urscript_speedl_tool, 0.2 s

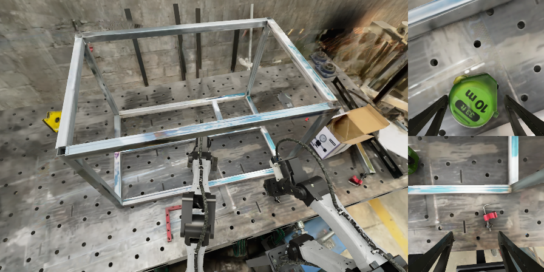R 315 807 306, -9 91 40, 98 0 22, 73. L 27 912 449, 7 92 39, 99 -2 -13, 93. Camera 954, 3 83 55, 100 -3 0

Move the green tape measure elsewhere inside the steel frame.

speedl(in_tool([0.000, 0.000, 0.000, 0.00, 0.00, 0.00]), a=5) # right
rq_move(53) # right
speedl(in_tool([-0.012, 0.001, 0.024, -0.02, -0.01, -0.02]), a=5) # left
rq_move(0) # left
